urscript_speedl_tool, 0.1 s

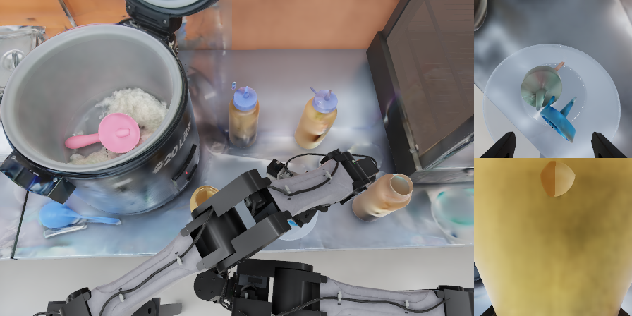R -52 823 188, -14 6 99, 99 0 14, 74. L 155 774 215, -23 97 11, 62 6 78, 69. Camera 885, 2 92 40, 100 -2 0

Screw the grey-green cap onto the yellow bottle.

speedl(in_tool([0.000, 0.000, 0.000, 0.00, 0.00, 0.00]), a=5) # right
rq_move(161) # right
speedl(in_tool([0.000, 0.000, 0.000, 0.03, -0.01, 0.03]), a=5) # left
rq_move(64) # left
